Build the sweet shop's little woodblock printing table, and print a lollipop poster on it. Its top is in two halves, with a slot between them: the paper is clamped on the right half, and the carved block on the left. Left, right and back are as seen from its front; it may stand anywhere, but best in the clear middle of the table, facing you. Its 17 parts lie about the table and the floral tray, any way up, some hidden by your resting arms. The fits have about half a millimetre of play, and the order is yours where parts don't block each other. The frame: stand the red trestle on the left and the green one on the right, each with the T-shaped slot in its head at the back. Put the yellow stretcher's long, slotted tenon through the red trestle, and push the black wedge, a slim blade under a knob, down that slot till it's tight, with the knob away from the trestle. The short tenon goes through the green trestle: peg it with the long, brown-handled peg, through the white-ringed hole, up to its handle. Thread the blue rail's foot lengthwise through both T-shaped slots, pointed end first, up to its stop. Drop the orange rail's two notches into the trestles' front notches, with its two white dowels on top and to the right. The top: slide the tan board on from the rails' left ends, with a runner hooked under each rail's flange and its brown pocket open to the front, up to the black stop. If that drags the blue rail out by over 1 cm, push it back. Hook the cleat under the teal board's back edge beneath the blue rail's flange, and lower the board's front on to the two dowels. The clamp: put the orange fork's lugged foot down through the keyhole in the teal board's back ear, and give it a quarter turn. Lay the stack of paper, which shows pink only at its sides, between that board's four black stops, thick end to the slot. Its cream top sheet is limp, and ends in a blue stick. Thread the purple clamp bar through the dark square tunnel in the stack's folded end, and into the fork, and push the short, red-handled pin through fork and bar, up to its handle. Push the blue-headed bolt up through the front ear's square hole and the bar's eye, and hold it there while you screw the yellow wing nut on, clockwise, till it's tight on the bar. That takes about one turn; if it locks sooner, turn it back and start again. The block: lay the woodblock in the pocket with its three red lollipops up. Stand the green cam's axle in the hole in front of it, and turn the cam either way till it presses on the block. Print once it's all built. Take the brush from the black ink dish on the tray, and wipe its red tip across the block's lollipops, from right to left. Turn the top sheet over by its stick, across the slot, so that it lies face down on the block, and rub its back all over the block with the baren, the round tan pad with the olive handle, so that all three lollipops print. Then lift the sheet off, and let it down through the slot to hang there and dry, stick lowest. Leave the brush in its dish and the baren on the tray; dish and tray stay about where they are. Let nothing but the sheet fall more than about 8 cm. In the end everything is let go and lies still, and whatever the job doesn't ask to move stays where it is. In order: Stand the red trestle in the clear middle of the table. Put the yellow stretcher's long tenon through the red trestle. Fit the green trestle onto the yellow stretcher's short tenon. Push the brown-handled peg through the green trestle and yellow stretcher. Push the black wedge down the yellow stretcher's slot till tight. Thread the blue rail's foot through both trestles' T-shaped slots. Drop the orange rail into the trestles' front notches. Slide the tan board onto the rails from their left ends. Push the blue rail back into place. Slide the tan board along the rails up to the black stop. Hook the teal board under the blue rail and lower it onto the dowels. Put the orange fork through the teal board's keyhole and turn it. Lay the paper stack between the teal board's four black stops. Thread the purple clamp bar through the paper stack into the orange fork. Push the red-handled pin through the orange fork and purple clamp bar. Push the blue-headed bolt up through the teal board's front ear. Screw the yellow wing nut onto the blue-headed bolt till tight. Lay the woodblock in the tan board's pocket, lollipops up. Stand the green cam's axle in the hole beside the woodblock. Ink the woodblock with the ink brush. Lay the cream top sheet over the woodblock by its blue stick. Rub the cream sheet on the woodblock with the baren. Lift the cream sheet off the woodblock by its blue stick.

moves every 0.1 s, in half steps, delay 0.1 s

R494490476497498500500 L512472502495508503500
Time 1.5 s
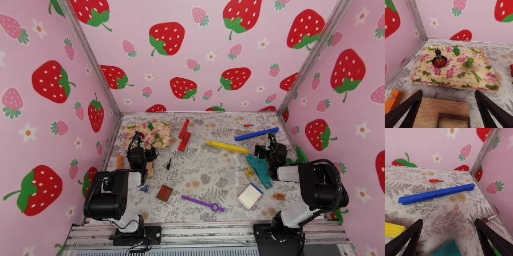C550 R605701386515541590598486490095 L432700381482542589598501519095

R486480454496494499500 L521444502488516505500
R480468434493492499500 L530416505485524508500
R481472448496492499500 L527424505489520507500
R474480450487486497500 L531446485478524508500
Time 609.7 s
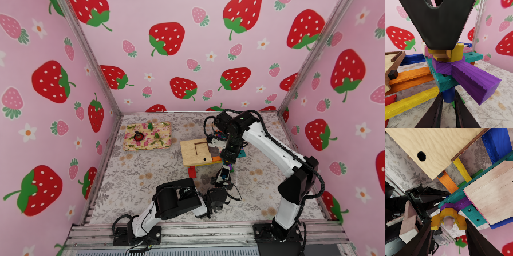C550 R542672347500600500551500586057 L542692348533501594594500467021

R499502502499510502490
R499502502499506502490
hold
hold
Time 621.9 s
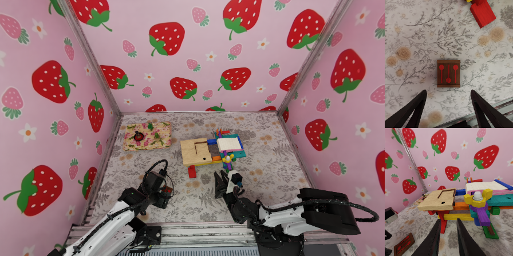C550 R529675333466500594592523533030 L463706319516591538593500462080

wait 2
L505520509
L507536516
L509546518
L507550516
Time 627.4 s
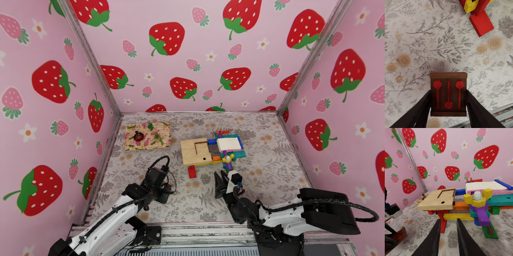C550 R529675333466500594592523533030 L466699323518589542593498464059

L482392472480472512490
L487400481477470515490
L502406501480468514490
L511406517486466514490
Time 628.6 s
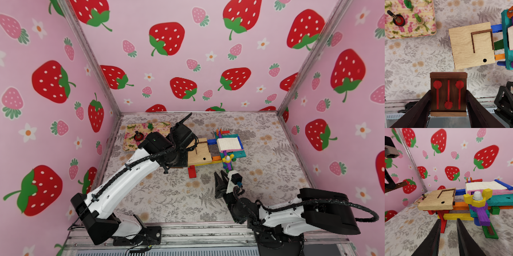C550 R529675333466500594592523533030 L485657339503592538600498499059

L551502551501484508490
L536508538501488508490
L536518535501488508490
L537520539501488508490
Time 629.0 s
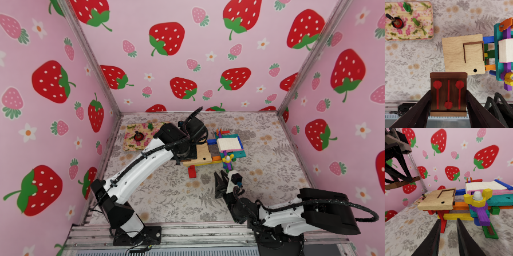C550 R529675333466500594592523533030 L493657346500592539600498505059

L556520552502488507490
L540526539501490508490
L536536535499492510490
L537538539501490508490
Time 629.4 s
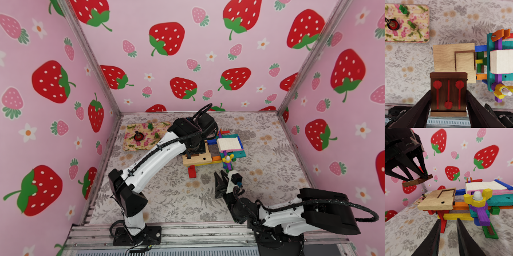C550 R529675333466500594592523533030 L501659352499592539600498509059

L553540552502490507490
L539538538501492508490
L533544533501494508490
L525542529502496507490
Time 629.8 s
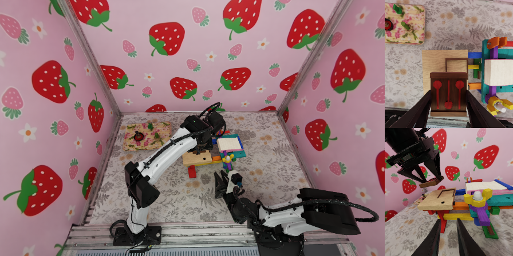C550 R529675333466500594592523533030 L508663359497592540599498513059

L527538533503496505490
L528542532502496507490
L524540528502496507490
L516532521502498507490
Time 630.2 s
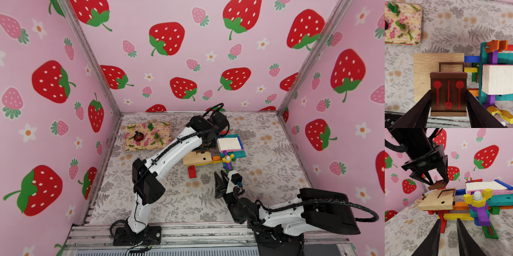C550 R529675333466500594592523533030 L513667363497591540599497514059

L508530512502498507490
L504530508502500507490
L502534507502500507490
L497540503501500508490
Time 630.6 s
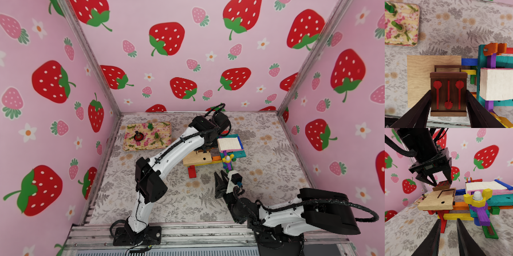C550 R529675333466500594592523533030 L514669364497591541599497515059

L496536502499500507490
L496528502502500507490
L496518502
L494512500
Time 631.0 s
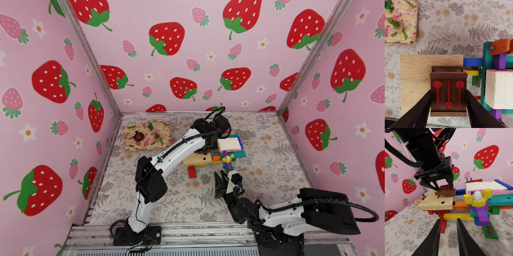C550 R529675333466500594592523533030 L514674365496592540599498515059

L494506500
L494506498
L493506496
L493506496
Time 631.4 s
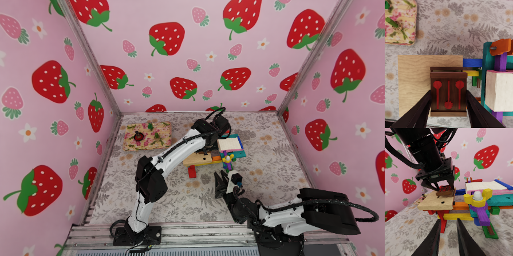C550 R529675333466500594592523533030 L514674365496591541599498515059

L493504496
L494500500
L496496499
L497496500
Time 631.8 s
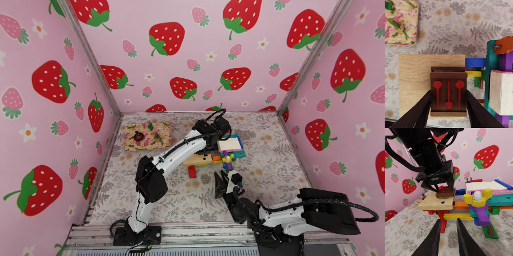C550 R529675333466500594592523533030 L514675365493591541599501515059

L498496499
hold
hold
hold
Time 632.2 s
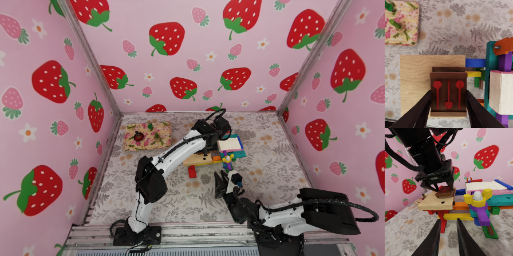C550 R529675333466500594592523533030 L514674365493591542599500515059

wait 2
L500504500
L501508498497500497490
L501510498
L503510500
L504508501
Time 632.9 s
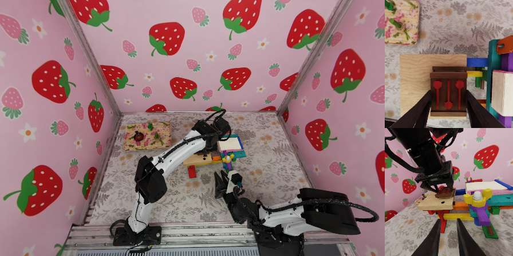C550 R529675333466500594592523533030 L513676364493591541599501515059

L504506501
L504506501
L504506501
L504506501
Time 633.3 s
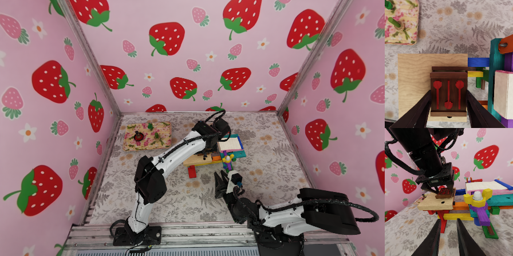C550 R529675333466500594592523533030 L513677364493591541599501515059

L504506501
L504506501
L504504501
L503504500
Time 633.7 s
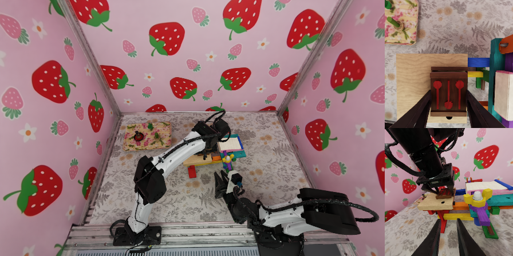C550 R529675333466500594592523533030 L513677364493591541599501515059

L503502500
L503504500
hold
hold
hold
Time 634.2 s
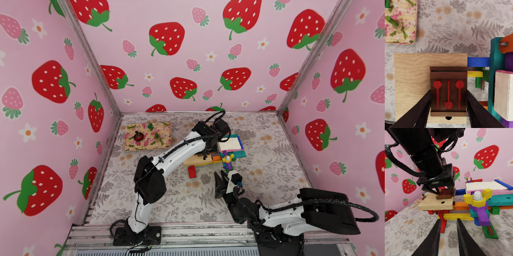C550 R529675333466500594592523533030 L514677364494591541599500514059

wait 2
L500500503
L499500504
L499500504
L499498504502500501490
L498500506
L498500506
L498498506
L499498504
L498500506
L499498504
L499498504
L499498504
L499498504
L499498504
L499498504
L499498504
L499500504
hold
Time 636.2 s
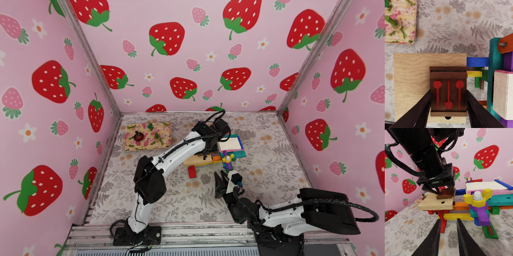C550 R529675333466500594592523533030 L514677364495591541599499515059

hold
hold
hold
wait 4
L500504500500500500514
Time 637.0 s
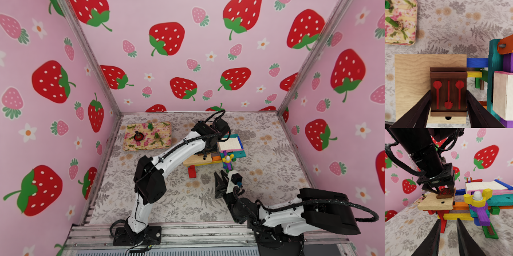C550 R529675333466500594592523533030 L514677365494591541599500515059

L500504500498500499514
L500504500500500500513
L498504499
L500504497
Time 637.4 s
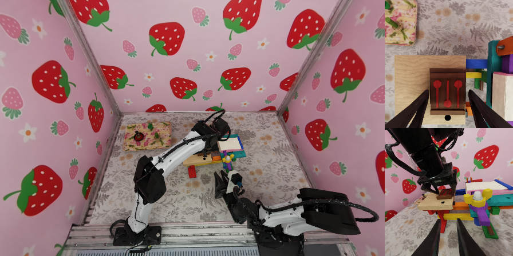C550 R529675333466500594592523533030 L514677365495591542599499515072

L498504496
L498504496
L498504496
L500502497
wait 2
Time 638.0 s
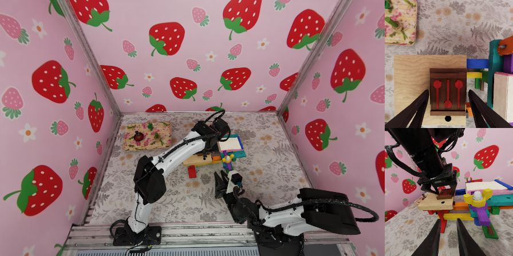C550 R529675333466500594592523533030 L514677365494591542599499515072

L502476491
L504450483
L492436509500502497500
L476442535500504497500
L472476534494504500500
L461510546491506505500
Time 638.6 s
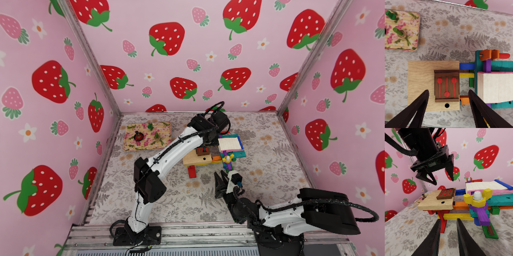C550 R529675333466500594592523533030 L512665369498589546599495514072

L462524552489510504500
L464526564492512501500
L478516554495512496500
L482514558498512493500
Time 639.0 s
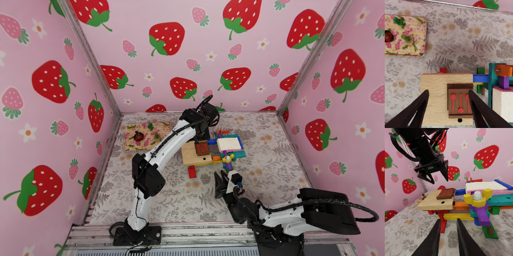C550 R529675333466500594592523533030 L502668378495591542599499514072

L481514560499514492500
L475520570499514492500
L480518561500512494500
L478518560501512493500
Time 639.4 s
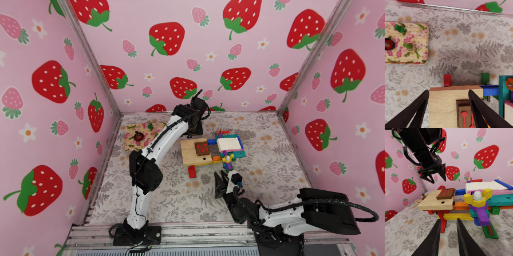C550 R529675333466500594592523533030 L495670386497591541599499511072

L478518560502514494500
L467518567504514493500
L475518557502512494500
L469522558502512494460
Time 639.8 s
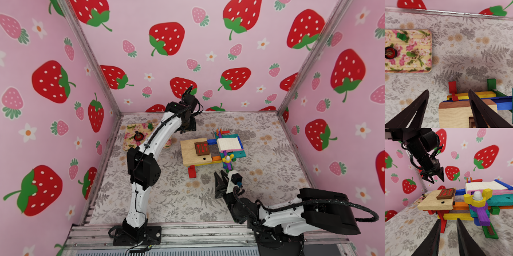C550 R529675333466500594592523533030 L487673394498591542600498508072

L469522558504512493460
L462522564504514493475
L471520554504510493495
L465526554505512494500
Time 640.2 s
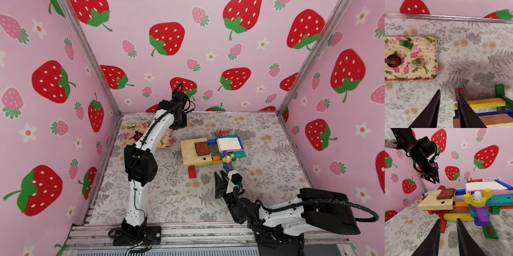C550 R529675333466500594592523533030 L479676402499591542600498505028

L465524554505514494500
L455526559507514495500
L466526550504512495500
L462530549504510495500
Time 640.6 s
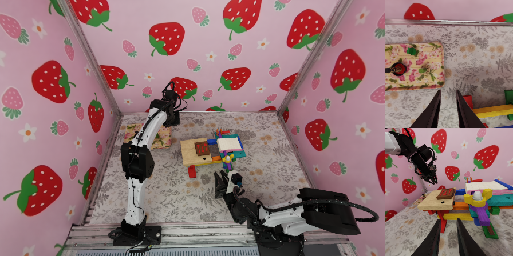C550 R529675333466500594592523533030 L469679408500590544600499502028

L460528547505512494500
L452528554508514494500
L460524545507512495500
L455532544507512495500
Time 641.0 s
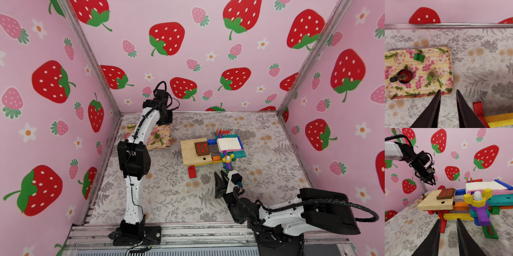C550 R529675333466500594592523533030 L460682414501589545600499500028

L457538542505512497500
L447544544505514497500
L459538539504512495500
L453540537504510495500
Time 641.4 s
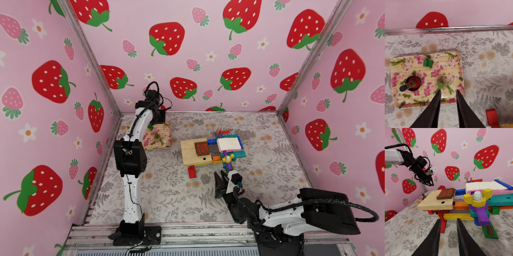C550 R529675333466500594592523533030 L450686418501589547600500497028

L452540535507512495500
L449540538508514496500
L456538534507512495500
L464540530505510497500
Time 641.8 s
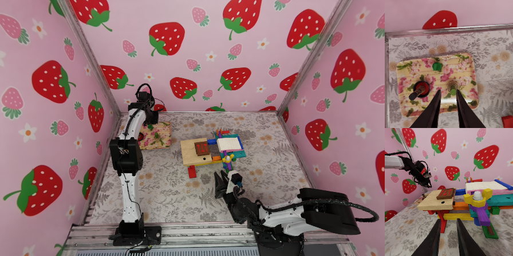C550 R529675333466500594592523533030 L439691421501588548600501495028

L478540526504510495500
L485538524505510494500
L485536521505510494500
L486532520505508494500
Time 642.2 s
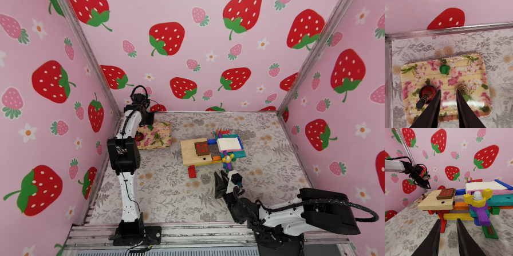C550 R529675333466500594592523533030 L434695423502588548600502493028

L489528519505508494500
L495526519504508493500
L496526517502506494500
L496528517502506494500
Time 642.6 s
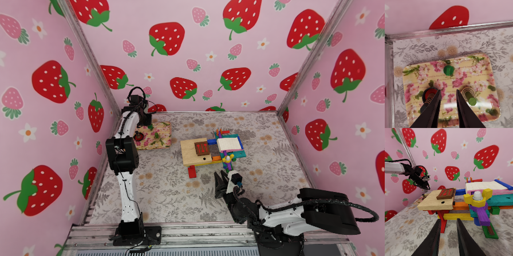C550 R529675333466500594592523533030 L431697423502587549600503491028

L496524517502506494500
L496518517504506493500
L501514517504504493500
L504508517505504494500
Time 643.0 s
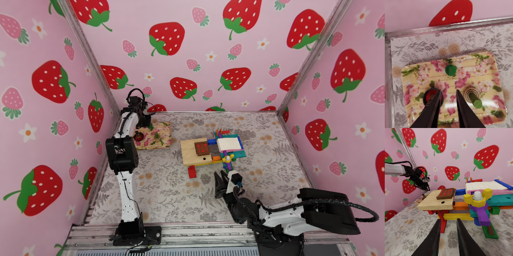C550 R529675333466500594592523533030 L429699423502588548600503491028

L509504518506504492500
L509504518506504492500
L510504516505504494500
L507506514504504495500
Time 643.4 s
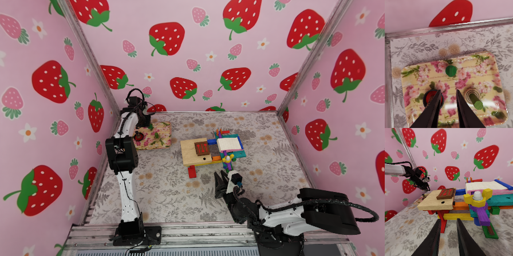C550 R529675333466500594592523533030 L430699424503587549599502490028

L505504509
L502498507
L500490506
L499490504
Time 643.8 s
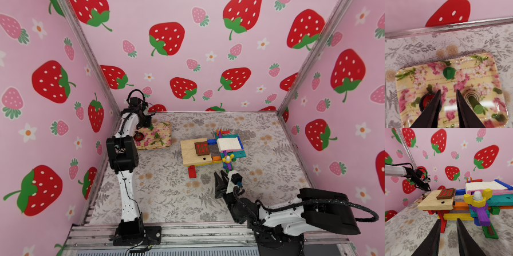C550 R529675333466500594592523533030 L431701425506587549599500488028

L497492503
hold
hold
L498502496
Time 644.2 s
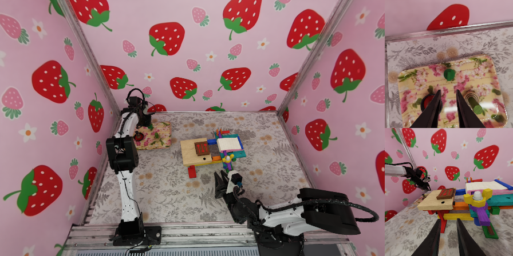C550 R529675333466500594592523533030 L430700426505586550599500488028

L500502497
L501502496
L501504496
L500504497
L501504496
L500502497
L500502497
L502524507498504499500
L502540513498506499500
L503548518498508499500
L505546522500508500500
L504532527503508500500
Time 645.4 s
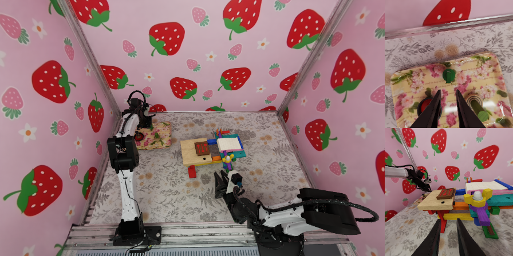C550 R529675333466500594592523533030 L431707426507588547599500486028

L504516527506506500500
L504508527508506499500
L506506521507504498500
L506508521506504500500
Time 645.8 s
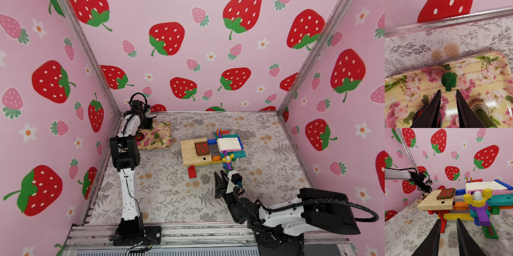C550 R529675333466500594592523533030 L431710429507588547599501484028

L507510519
L509512521
L510512519
L510506519
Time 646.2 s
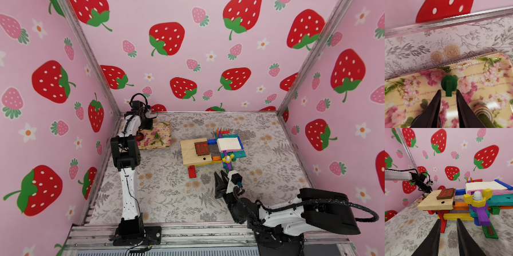C550 R529675333466500594592523533030 L431712430507588547599501483028

L508502515
L508498512
L508498512
L508498512
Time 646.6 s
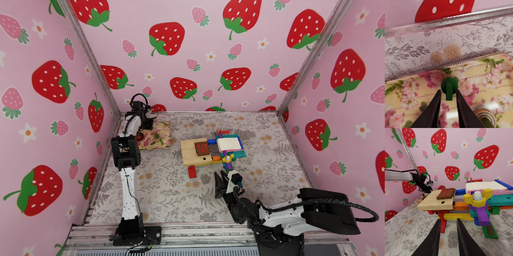C550 R529675333466500594592523533030 L431713430507588548599501483028

L508498512
L505498509
L505500507
L505500504
L504500501
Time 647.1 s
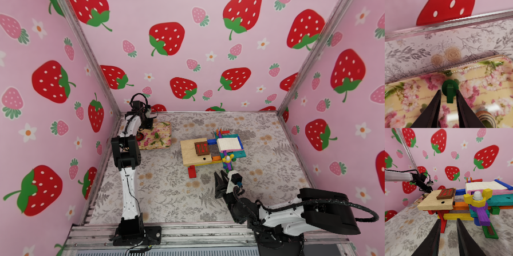C550 R529675333466500594592523533030 L431713432507587549599501483028

hold
hold
hold
L503500500498500499472
L501500498498500499472
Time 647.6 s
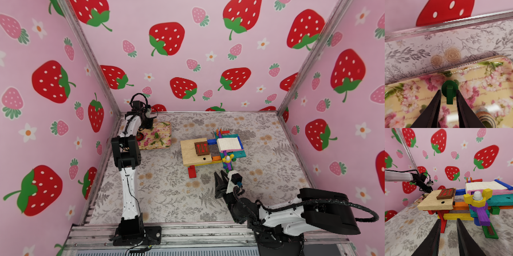C550 R529675333466500594592523533030 L431713432508587549599501483010

L501500498498500499490
L500506494497500500491
L500506494497500500491
L500506494
L502492494
L502478494
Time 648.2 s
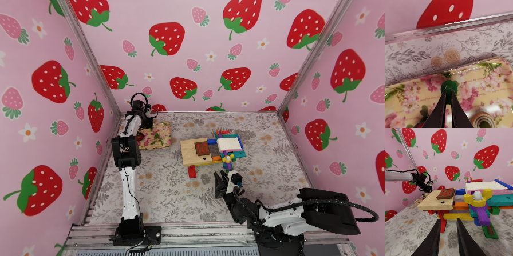C550 R529675333466500594592523533030 L431712432508586550599501483010

L503464497
L502450501
L502462501
L501482498
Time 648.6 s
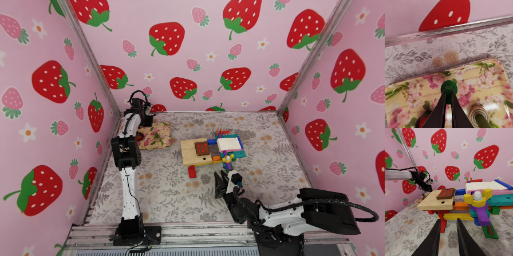C550 R529675333466500594592523533030 L431706433508586550598501483010

L502496494
hold
L500496500
L499494502
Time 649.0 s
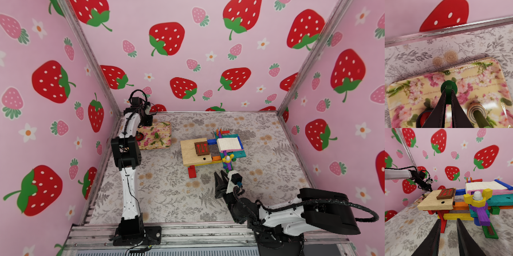C550 R529675333466500594592523533030 L432706432508587549598500483010

L500494503
L500494503
L500496503
hold
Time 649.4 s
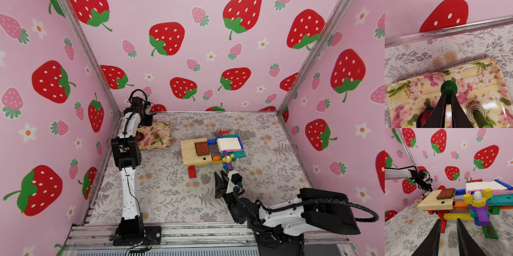C550 R529675333466500594592523533030 L432706432508587549598500482010

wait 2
L524486494500510500491
L551474486500522500491
L576464478499530502491
L566462480500526500491
L566446474503528500491
